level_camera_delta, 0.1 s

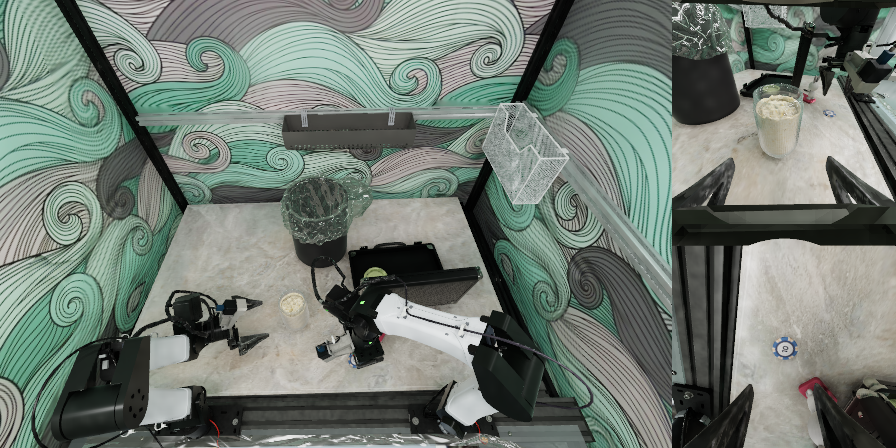R 48 795 258, -4 100 -3, -30 1 95, 63. L -216 777 336, 93 19 33, 34 -2 -94, 95. Camera 868, -1 76 65, 100 2 0

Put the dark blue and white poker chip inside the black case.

R497506500501499501499 L500500500500500500501
